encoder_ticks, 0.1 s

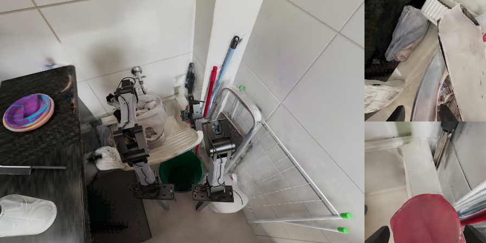R joints 15 108 56 13 1 0, 471 -28 69, 75 18 -64, 23 -97 0, 82. L joints 17 100 93 -71 -27 -40, 323 334 193, 2 49 -87, 86 -45 -23, 38. Camera -150 3 939, 53 1 -85, 3 -100 0
2216,3278,2686,2197,2064,2051,82,2245,3191,3104,1238,1744,1594,38

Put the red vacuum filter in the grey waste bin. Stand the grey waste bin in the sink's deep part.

2213,3296,2698,2218,2062,2049,77,2255,3186,3086,1251,1758,1610,33
